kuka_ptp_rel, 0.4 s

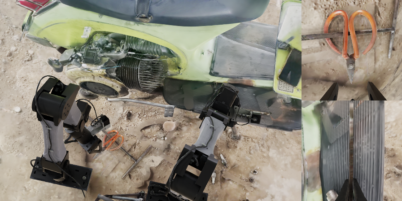R joints -15 85 47 -14 19 74, 342 -357 292, 47 -46 -75, -85 -2 -52, 7. L joints -5 117 21 3 23 28, 148 141 78, -9 -37 -93, -52 -78 36, 48. Camera -155 -150 1559, 34 7 -94, 21 -98 0

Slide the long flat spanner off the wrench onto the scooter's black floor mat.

R: PTP_REL {A1 0.05, A2 -0.10, A3 0.10, A4 -0.23, A5 0.17, A6 0.16}
R: GRIP(0.0)
L: GRIP(48.6)
